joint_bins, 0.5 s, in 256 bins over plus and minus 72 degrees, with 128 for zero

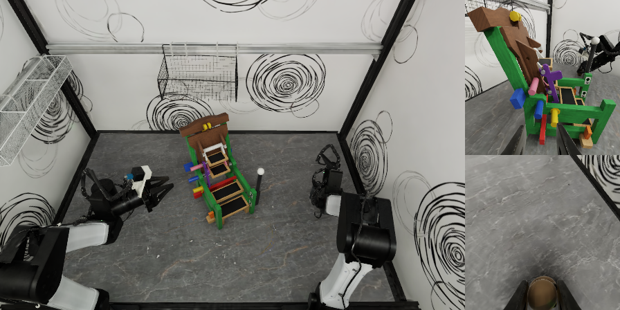R joints -12 104 46 12 7 7, 418 -412 34, 66 -26 -71, -37 -93 0, 28. L joints -6 88 27 55 51 4, 346 144 190, 55 -83 -5, -83 -55 1, 33. Camera -125 -53 897, 64 -1 -77, -1 -100 1

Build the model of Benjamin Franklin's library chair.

130 120 135 114 128 127 0 128 128 128 128 128 128 92
